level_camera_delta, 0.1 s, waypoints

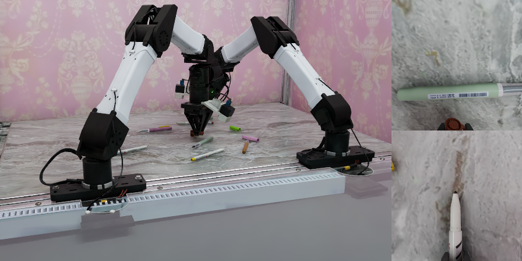R -11 363 1465, -53 85 1, -1 -1 100, 9. L 7 342 1252, -1 100 -3, -54 -3 -84, 13. Camera 376, 0 26 96, 100 0 0

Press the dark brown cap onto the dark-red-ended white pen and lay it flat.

R509513496497502494491 L500474502502460501487
